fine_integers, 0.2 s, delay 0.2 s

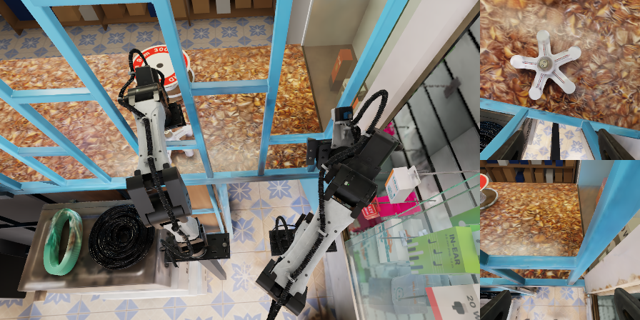R 191 -210 338, 84 1 -54, 2 -100 1, 94. L 346 236 230, 36 4 -93, 23 -97 4, 70. Camera -163 27 933, 46 -1 -89, -6 -100 -2
19143,-21005,33788,-27538,-362,-15084,9400,34574,23596,22969,-30651,-3664,-5771,7016

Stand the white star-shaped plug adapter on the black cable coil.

19147,-20992,33805,-27530,-373,-15094,9400,40061,26927,19227,-28792,-7393,-6611,7012
